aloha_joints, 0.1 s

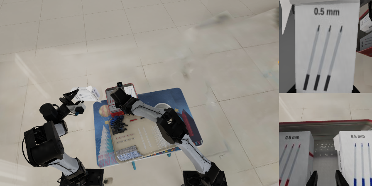R joints 51 145 118 -22 25 25, 454 136 46, 70 20 -68, 27 -96 0, 30. L joints 29 92 29 60 61 70, 379 348 187, 84 -54 -2, -22 -31 -93, 62. Camera -124 13 966, 56 1 -83, 2 -100 0
[0.498, 1.612, 0.514, 1.048, 1.068, 1.223, 0.65, 0.885, 2.536, 2.064, -0.379, 0.434, 0.444, 0.32]

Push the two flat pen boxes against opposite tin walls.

[0.498, 1.612, 0.514, 1.048, 1.068, 1.223, 0.22, 0.880, 2.533, 2.032, -0.399, 0.405, 0.436, 0.39]
